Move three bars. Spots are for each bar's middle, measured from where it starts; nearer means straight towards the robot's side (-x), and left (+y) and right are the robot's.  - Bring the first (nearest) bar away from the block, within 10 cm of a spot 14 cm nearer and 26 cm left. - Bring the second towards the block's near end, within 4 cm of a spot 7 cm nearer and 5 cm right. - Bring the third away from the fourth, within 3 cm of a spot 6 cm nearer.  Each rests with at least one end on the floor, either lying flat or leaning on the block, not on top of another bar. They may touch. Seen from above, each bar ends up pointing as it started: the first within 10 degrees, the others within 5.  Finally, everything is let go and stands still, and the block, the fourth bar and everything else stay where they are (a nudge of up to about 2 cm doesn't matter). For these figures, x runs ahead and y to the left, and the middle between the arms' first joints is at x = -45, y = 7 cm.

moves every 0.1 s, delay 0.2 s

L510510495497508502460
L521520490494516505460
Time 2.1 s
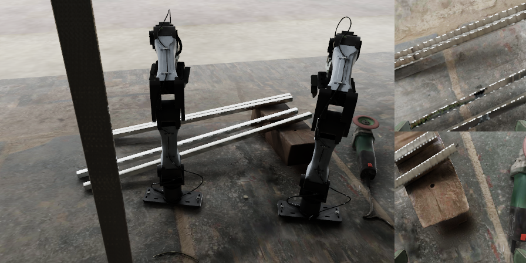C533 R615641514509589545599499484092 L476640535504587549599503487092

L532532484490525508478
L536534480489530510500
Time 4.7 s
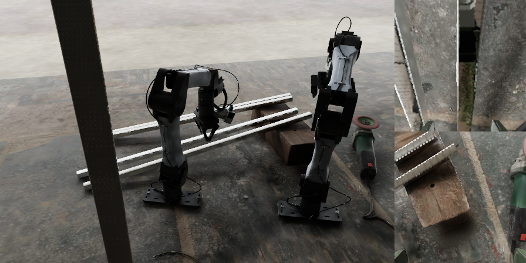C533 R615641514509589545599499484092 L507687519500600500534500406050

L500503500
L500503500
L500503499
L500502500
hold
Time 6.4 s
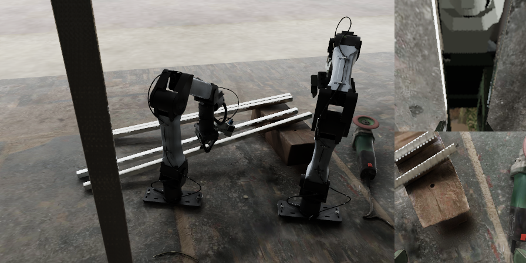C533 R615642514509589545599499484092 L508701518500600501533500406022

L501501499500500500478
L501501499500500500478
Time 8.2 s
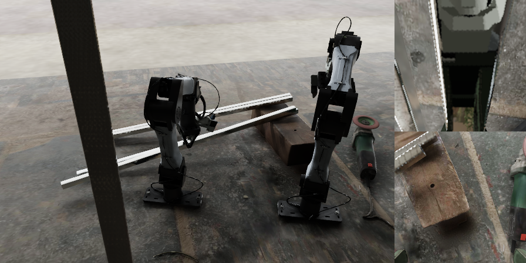C533 R615642514509589545599499484092 L488693513500600499536499407022

L443499484502507502490
L445505483501509503490
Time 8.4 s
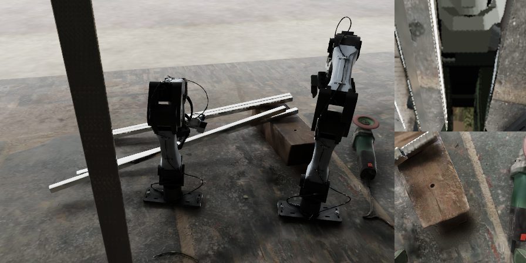C533 R615642514509589545599499484092 L478693511500600499538499408022

L450510485501510505490
L453513488501509506490
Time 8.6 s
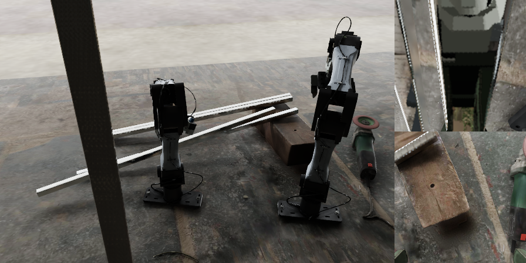C533 R615642514509589545599499484092 L469694508500600498539498408022

L457514489501508506490
L460516488499507505490
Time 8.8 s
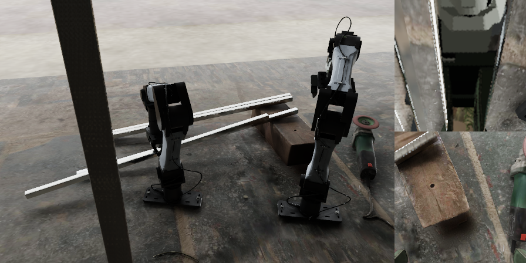C533 R615642514509589545599499484092 L461697505498600498537498407022

L464516489499506504490
L467516490499505504490
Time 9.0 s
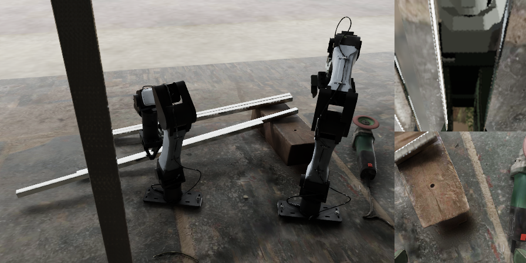C533 R615642514509589545599499484092 L453702503495600498535500406022

L472515491499504504490
L476516492499504504490
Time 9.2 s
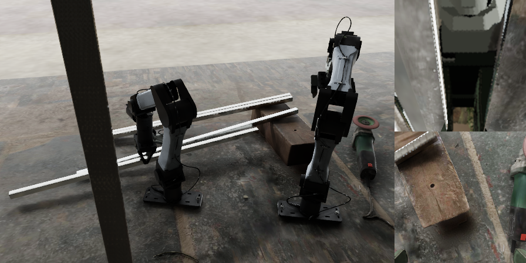C533 R615642514509589545599499484092 L449705503493600498533500406022

L482515493499503503490
L486514495
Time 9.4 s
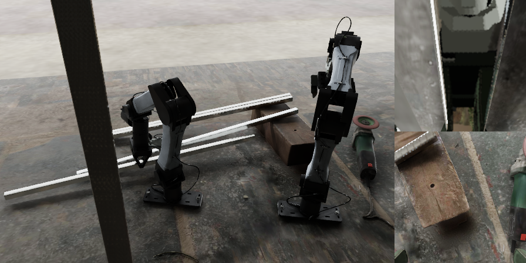C533 R615642514509589545599499484092 L445708502492600497532500405022

L491511496
L493510498
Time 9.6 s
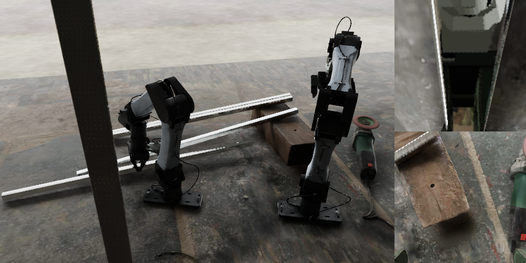C533 R615642514509589545599499484092 L442713501490599496529499404022

L496507498
L498505499
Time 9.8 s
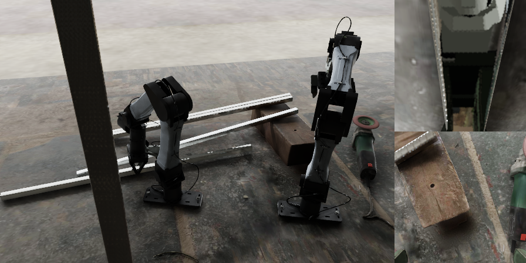C533 R615642514509589545599499484092 L441715500488599496529499404022

L499504499502498498490
L499504499502498498490
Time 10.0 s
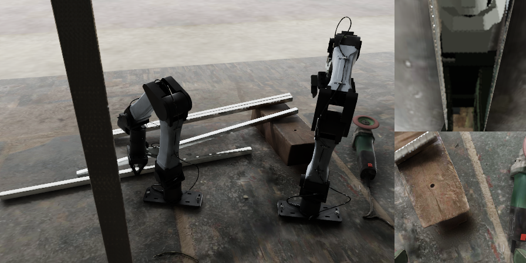C533 R615642514509589545599499484092 L441715500488599496528499404022

L499504499502498498490
L499504499502498498490
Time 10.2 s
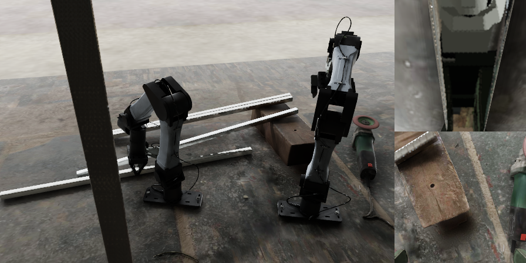C533 R615642514509589545599499484092 L441715500488599496528499404022

L499504499502498498490
L499504499502498498490
L499504499502498498490
L499504499502497498490
L499501499502497498520
L499498499501498498520
L498483502502498498517
L498469505502498498500
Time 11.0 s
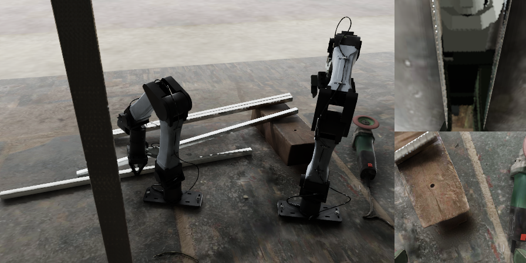C533 R615642514509589545599499484092 L440715500488599496528499404040

L496450510504498500500
L493438515507498503500
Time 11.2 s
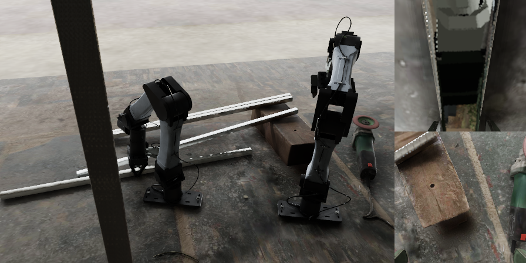C533 R615642514509589545599499484092 L442714499490599493528496404040

L509437520507498502509
L525440524507497501509
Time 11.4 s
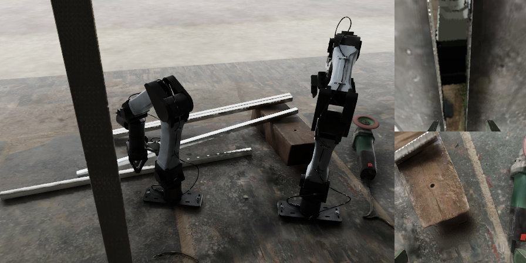C533 R615642514509589545599499484092 L442704499492599492528495404041

L544456534508496498500
L554468542510493495500
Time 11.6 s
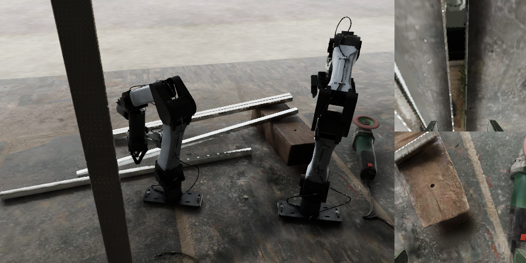C533 R615642514509589545599499484092 L444698501492599492526494403047

L562478545509490492500
L565482544508488490500
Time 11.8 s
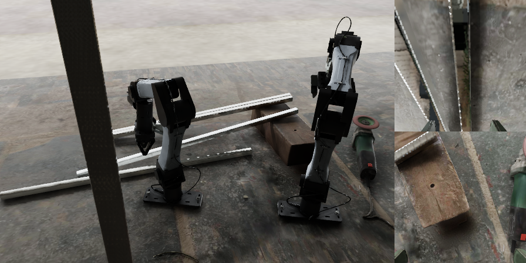C533 R615642514509589545599499484092 L454691507492600495521497402049

L563485541506487489500
L560485537505487489500
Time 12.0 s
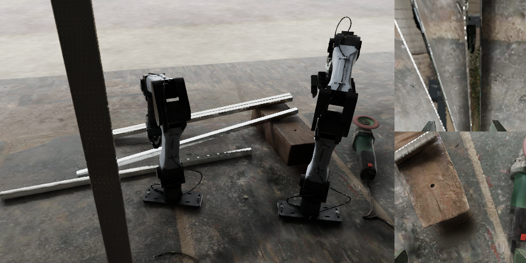C533 R615642514509589545599499484092 L465689515495600499520499402049

L554486534504488490500
L550486532504489490500
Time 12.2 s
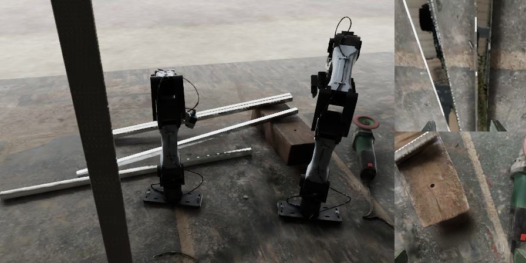C533 R615642514509589545599499484092 L475688520500600500522500402049

L543489528504490491500
L539491526504491491500
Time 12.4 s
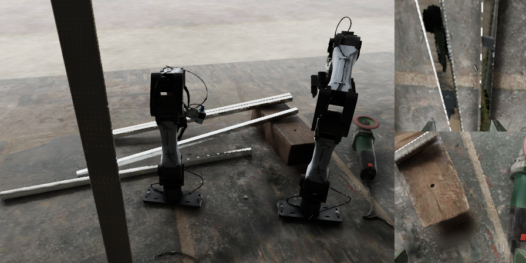C533 R615642514509589545599499484092 L483687524503600500523499403049

L530497522503492493500
L524501518503493494500
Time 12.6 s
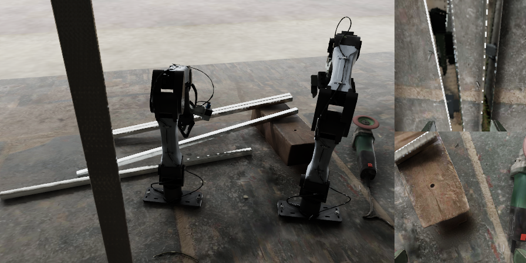C533 R615642514509589545599499484092 L489687527506600501525499403049

L515502513502494495500
L509502508502495496500
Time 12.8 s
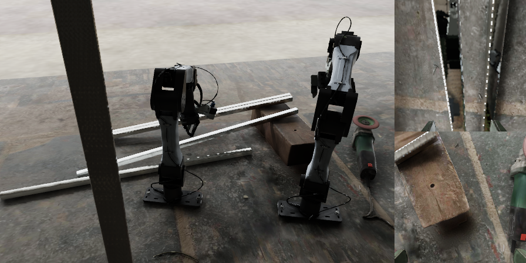C533 R615642514509589545599499484092 L493689530507600502527499404049

L505500505501496497500
L504499502500497497500
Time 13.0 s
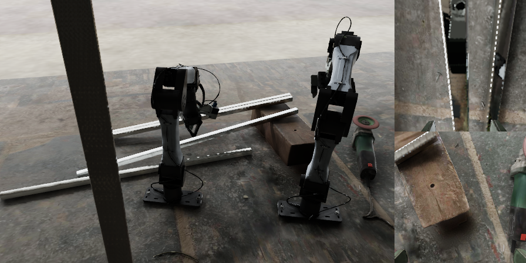C533 R615642514509589545599499484092 L494689531508600503528500404049

L504499500499497497500
L503499500500497497500
